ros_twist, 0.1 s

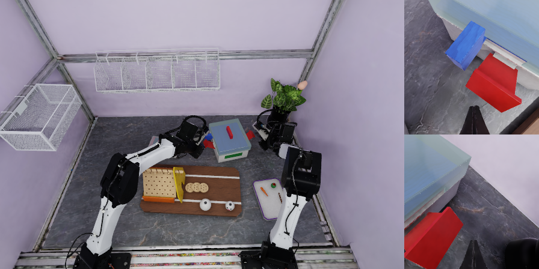R 550 -351 67, 77 43 -47, 61 -71 36, 0. L 472 -56 61, 46 -41 -79, -68 -73 -2, 0. Camera -118 -63 881, 64 -1 -77, -2 -100 -1

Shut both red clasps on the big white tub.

right_twist: {linear: {x: -0.014, y: 0.041, z: 0.005}, angular: {x: 0.01, y: 0.02, z: 0.02}}
right_gripper: {position: 0.000}
left_twist: {linear: {x: -0.003, y: -0.031, z: 0.015}, angular: {x: 0.01, y: 0.04, z: -0.02}}
left_gripper: {position: 0.000}
